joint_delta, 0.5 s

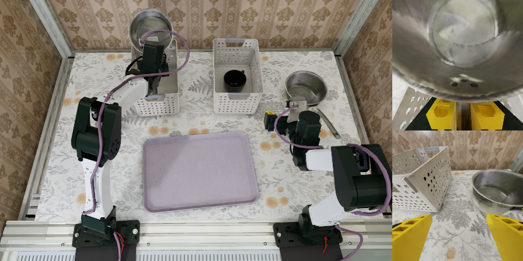R joints 0 89 23 43 -4 2, 386 -270 87, 91 13 -40, 11 -99 -6, 94. L joints -21 119 90 -6 -18 -15, 570 182 140, 83 7 -56, 11 -99 3, 11. Camera -161 28 956, 48 0 -88, 0 -100 0

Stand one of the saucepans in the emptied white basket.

L491467450495498483489
